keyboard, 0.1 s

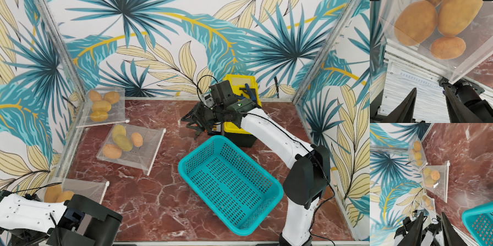R 24 631 517, -76 61 23, 58 79 -20, 29. L -405 760 148, 1 100 -5, 88 2 48, 51. Camera 875, 2 78 63, 100 -3 0

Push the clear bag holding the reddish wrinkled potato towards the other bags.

L> a2 f12 s4 e7 z3
